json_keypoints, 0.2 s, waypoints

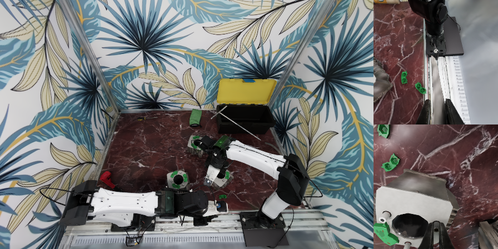R 208 -87 110, -1 -1 -100, 50 87 -1, 7. L 9 -55 163, -4 -76 -64, -100 4 1, 17. Camera -102 69 880, 62 -2 -78, -2 -100 1
{"right": {"points": [208.7, -85.9, 230.1, 201.0, -98.2, 110.2, 214.6, -74.8, 110.0]}, "left": {"points": [13.8, 37.3, 240.6, -9.9, -53.7, 163.7, 27.2, -55.3, 163.2]}}

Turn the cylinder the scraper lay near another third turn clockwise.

{"right": {"points": [215.6, -87.7, 231.1, 208.8, -95.7, 111.2, 222.4, -81.0, 111.1]}, "left": {"points": [13.8, 37.3, 240.4, -1.3, -54.0, 163.4, 18.6, -54.9, 163.1]}}
